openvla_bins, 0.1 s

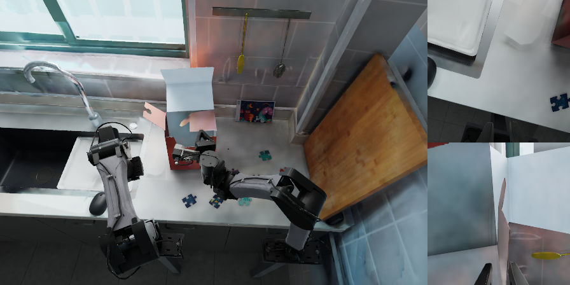R -45 -29 906, -21 -79 58, 7 -61 -79, 17. L -278 117 859, 0 36 93, 96 -27 11, 17. Camera 967, 2 -54 -84

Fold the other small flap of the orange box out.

128 129 128 128 128 128 47 128 128 128 128 128 128 47
